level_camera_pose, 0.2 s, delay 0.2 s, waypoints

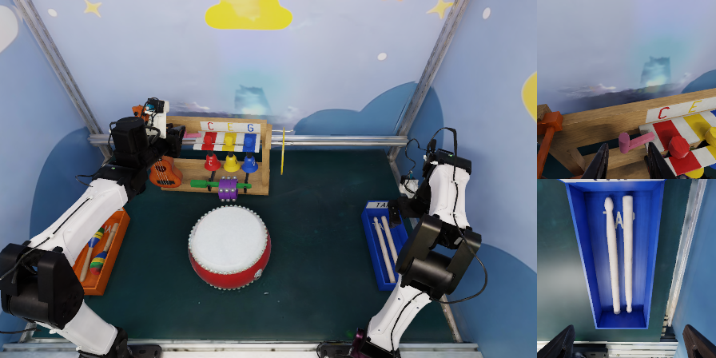R 405 738 448, 0 100 -1, 100 0 0, 95. L -249 557 639, 28 23 93, 96 0 -28, 35. Camera 893, 1 77 64, 100 -1 0
R601685362500600499600500500095 L438639410528523593596500472035

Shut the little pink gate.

R601684362500600499600500501095 L438646412528535589595500470034
